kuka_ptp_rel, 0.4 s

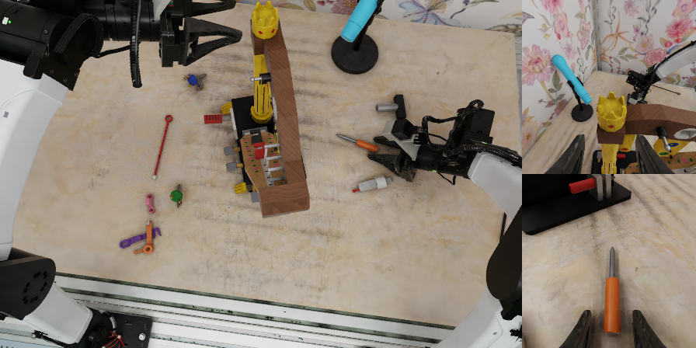R joints -7 129 79 -26 -58 -73, 443 -214 13, 23 82 -52, 96 -27 -1, 38. L joints -9 111 120 -41 60 28, 456 83 374, 29 -92 -27, -95 -30 1, 46. Camera 159 1 764, 25 4 -97, 13 -99 -1

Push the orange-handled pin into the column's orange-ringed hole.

R: PTP_REL {A1 -0.01, A2 -0.05, A3 -0.31, A4 0.63, A5 0.02, A6 0.23}
R: GRIP(36.6)
L: GRIP(46.8)
